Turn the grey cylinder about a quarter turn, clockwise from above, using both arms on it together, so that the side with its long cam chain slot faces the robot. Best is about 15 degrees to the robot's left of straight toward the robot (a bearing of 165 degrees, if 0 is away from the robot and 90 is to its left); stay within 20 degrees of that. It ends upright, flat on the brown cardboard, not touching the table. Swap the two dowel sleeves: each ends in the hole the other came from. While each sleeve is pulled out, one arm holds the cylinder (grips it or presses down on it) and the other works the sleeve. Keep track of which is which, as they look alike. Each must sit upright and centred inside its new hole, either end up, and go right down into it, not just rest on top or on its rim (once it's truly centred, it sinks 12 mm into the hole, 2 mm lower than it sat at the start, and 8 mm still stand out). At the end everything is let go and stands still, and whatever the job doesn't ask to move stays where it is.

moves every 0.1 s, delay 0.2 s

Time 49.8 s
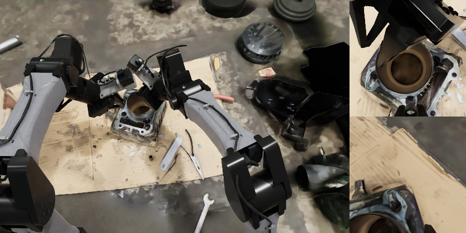C567 R474680350438567540555500584034 L463672334555582513525499403012

R512480490 L502501498501495499490
R522472486498503499500 L503501496501490498490
R532465481498506499500 L505503494502485497490
R530470483499506499500 L505504497501485497490
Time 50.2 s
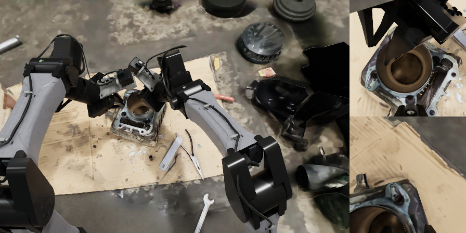C567 R476679348439569539555501584034 L463671333555582515527499404012

R534477482498508498500 L505504501502484497490
R537485480496510498500 L508504503503483497490
R543490476494512497500 L509507500503482497490
R533489484496510498500 L507504502503486497490
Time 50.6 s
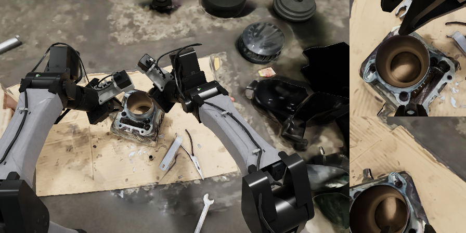C567 R485671342441569542559500581034 L463671330554581524541499409012

R532486485497510498500 L506502505503485497490
R535487482496511498500 L506504505503484497490
R542488476494513497500 L508506501503482497490
R534489482496511498500 L506504502503486497490
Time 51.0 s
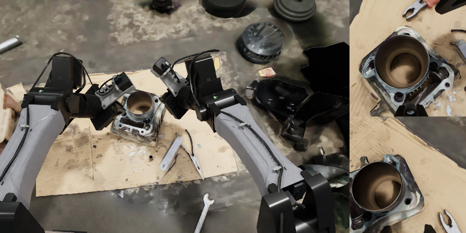C567 R494668337446571546566501575034 L464671329551580532553500415012

R533488482496511498506 L505502505504484497490
R536491480495511498506 L505502506505483497490
R543492476494513497500 L507504502505481496490
R534492481495510498500 L505502504505485497490
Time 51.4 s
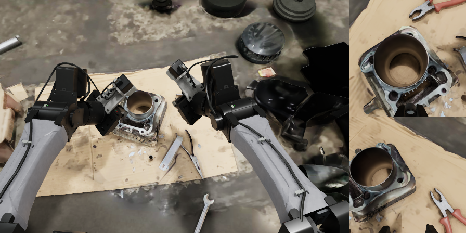C567 R504665332452572549573502569039 L465672327547579540564500423012

R533491480495510498500 L503500506505484497490
R535493477494511498500 L503501507505483497490
R542493473493513497500 L505503503505481496490
R533493478495510498500 L504502504505485496490
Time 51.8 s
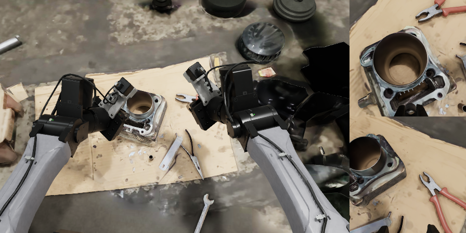C567 R514661328457574552579503561039 L466672325543577547574500433012

R532493478495510498500 L503500506506483496490
R534496475493510498500 L504499508507482497490
R541496472492512497500 L506501505507480497490
R532496477494510498500 L503500507506484497490
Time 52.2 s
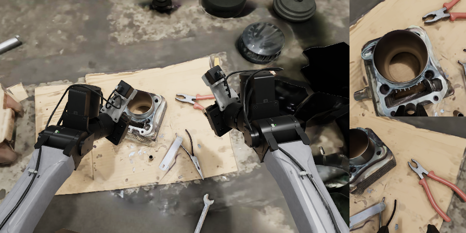C567 R524658323463575555585503553039 L468673324537576553582500443012

R531496475494509498505 L502499508507482497490
R533497473493510498505 L502499509508481497490
R540495470493512497500 L506499507508480498490
R529496475494508498500 L503498508508483498490
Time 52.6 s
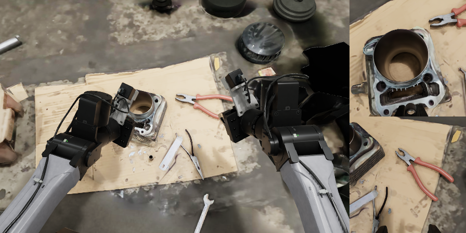C567 R534655318470577557590503544044 L470673323530575559589500454012

R528496474494507497500 L502497510509482498490
R531496473493508497500 L502498509509480498490
R538492471494510497500 L505499508509478497490
R528491476496507498500 L502499508508482497490
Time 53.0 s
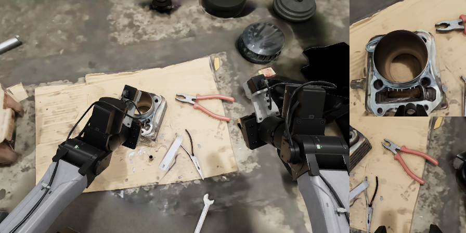C567 R544653312477579557594504534044 L472673322521574564594503466012

R526488476496506498500 L500501509508481497490
R528486476496506498500 L501503508508480498490
R535482474496508498500 L505504507508478499490
R523483478498505498500 L503505508507482499490
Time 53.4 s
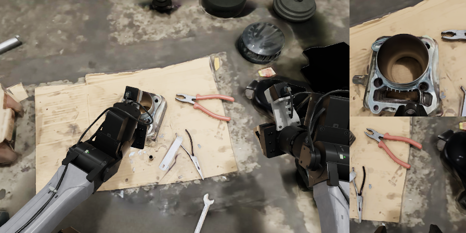C567 R555653306484582555597503523044 L473672322513570570598503479012

R521483477498504499500 L501502509508481498490
R523483475497505499500 L501498510509479498490
R532481472497508499500 L506497509510478498490
R520484478498504500500 L504496509509482498490
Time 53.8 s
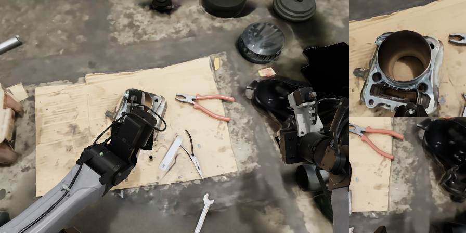C567 R566650301491584554599502513044 L475674322502569572600505492012

R517486477498503500506 L502496507509480499490
R517486477497503501506 L501497505508478499490
R521484478498505500500 L504499505508478500490
R516485481498503501500 L503502503508476500490
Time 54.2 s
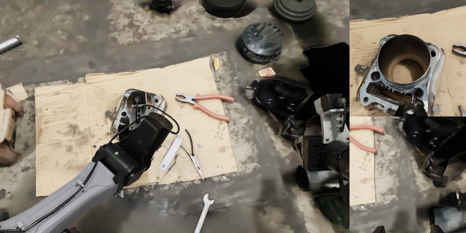C567 R576646295498585553600500504049 L478673323493565575600503507012

R510490484497501502500 L501503502508474501490
R503494489497499503500 L499508504508476501490
R497496493497498503500 L495512505507480502490
R493497495498498503500 L491511503507485502490
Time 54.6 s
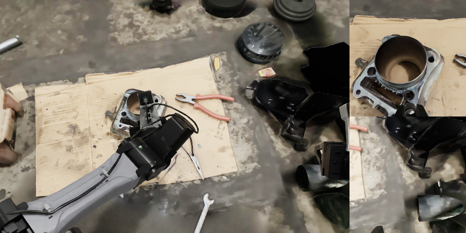C567 R583643291503585553600498497049 L482674324479563575597502525012

R493496496499498503500 L492510503506489502490
R493496496499498503500 L494507504506493502490
R493496496499498503500 L495510505505495503490
R495497497 L496512506504496503490
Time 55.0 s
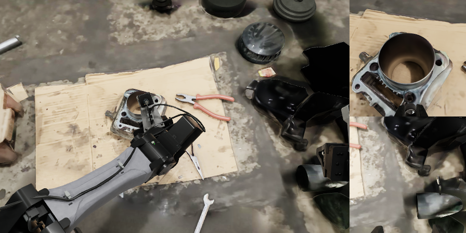C567 R583643290502585552600498498049 L480676324473562574594501534012

R497498498 L497511505505496503490
R498500499 L497512505505496503490
L496512505505496503490
L495511504505496503490
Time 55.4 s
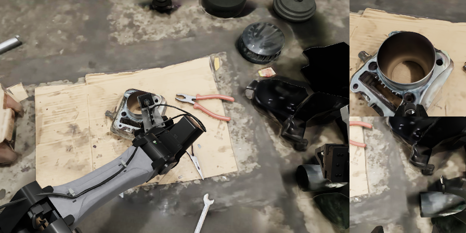C567 R581642289500586552600501500049 L480677325472562574594501534012

L495510503504496503490
L494510503504496503490
L494510502504496503490
L494510502504496503490
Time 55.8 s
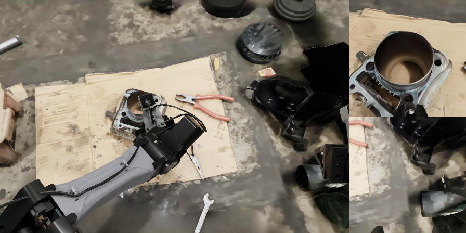C567 R581642289499586551600501500049 L481678325472562574594501534012

L494508501503497503490
L496504501503498502490
L499500501
hold
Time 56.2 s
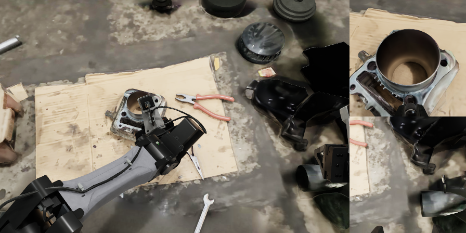C567 R581642289499586551600501500049 L479680325469559574593502537012

hold
hold
L500502499
hold
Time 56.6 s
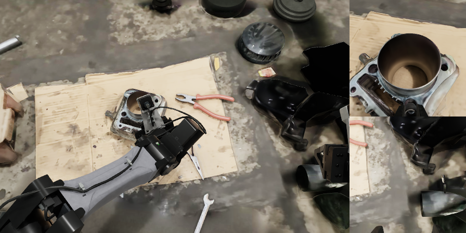C567 R581642289499586551600501500049 L479680326468557575592501538012

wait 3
L500503502497501499490
L500504505496501498490
L500506507494501497490
L501506507495501497490
L503504506497502497490
L506501505499502497490
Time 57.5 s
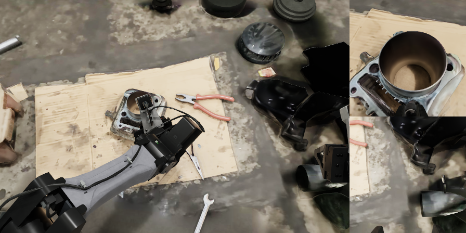C567 R581642289499586551600501500049 L477682327467560573592503539012

L506501504499502497490
L504503503499502498490
L503504502498502499490
L503503502498502499490
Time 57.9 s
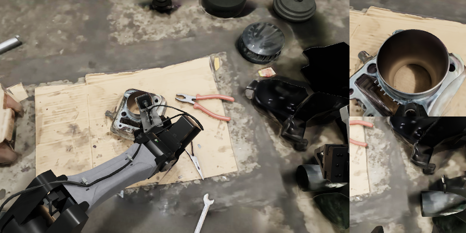C567 R581642289499586551600501500049 L478683327468560573592502539012

L502503501498502499490
L502502501498502499490
L502502501498502499490
L502502501498502499490
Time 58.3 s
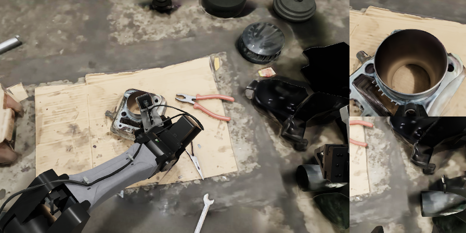C567 R581642289499586551600501500049 L478683327468560574592501539012

L502502501
hold
hold
hold
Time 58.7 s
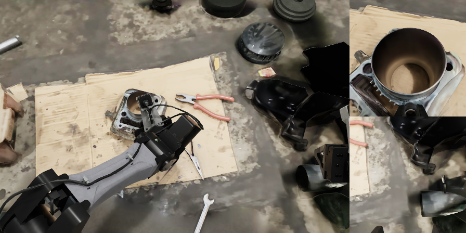C567 R581642289499586551600501500049 L479684328469561573593502538012

hold
L500500500
L500501500
L500502498499500500490
L500503497498500500490
L501504496
L501506495497501500490
L501506495496501500490
L501507494496501500490
L501508494496501500490
L501508493495502500490
L501511492494502500490
L501513491493502500490
L501514490489502499490
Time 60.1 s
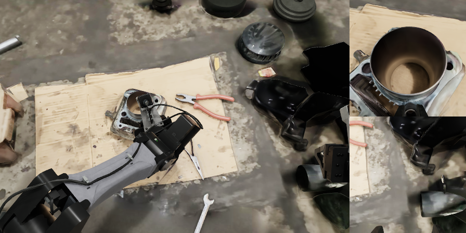C567 R581642289499586552600501500049 L478684328470562573593502537012

L500515489484502497490
L501514489480502495490
L502512489478502495490
L502510490478502494490
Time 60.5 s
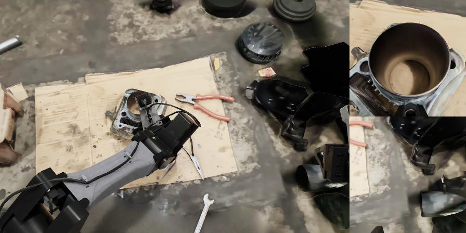C567 R581642289499586552600501500049 L478686328472567569593500537012

L502509490478502494490
L502506492480501494490
L502504494482501495490
L502502497487501496490
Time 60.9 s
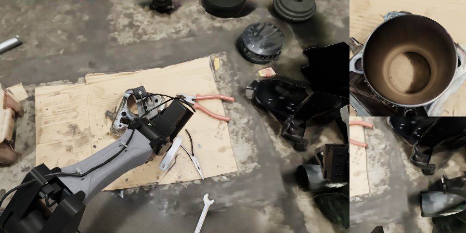C567 R581642289499586552600501500049 L478687328477578557593500538012

L501499500492500498490
L501499500494500498490
L501499500495500499490
L501499500496500499490
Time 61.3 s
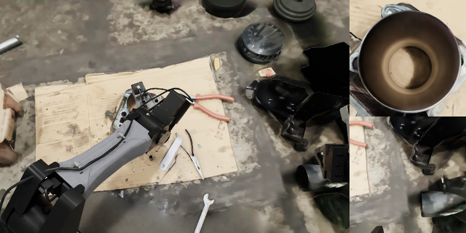C567 R581642289499586552600501500049 L478687328478583552592501538012

L501499500496500499490
L501499500496500499490
L501499500496500499514
L501499500497500499514
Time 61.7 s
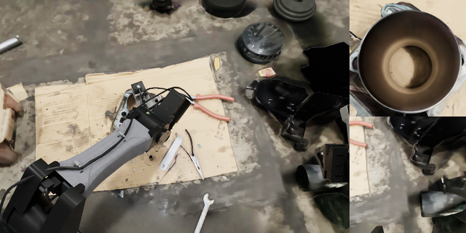C567 R581642289499586552600501500049 L478687328478583551592501538012

L501499500498501499511
L499498499
L499498499
L499498499
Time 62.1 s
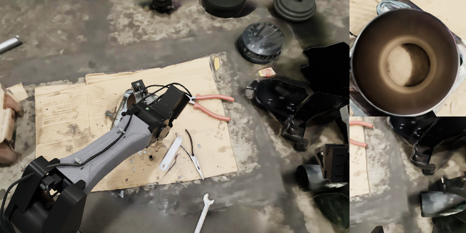C567 R581642289499586552600501500049 L479687329480586548593501538025

L499494499
L499491499
L500483496501501501500
L501477494502502500500
L503474488503508500500
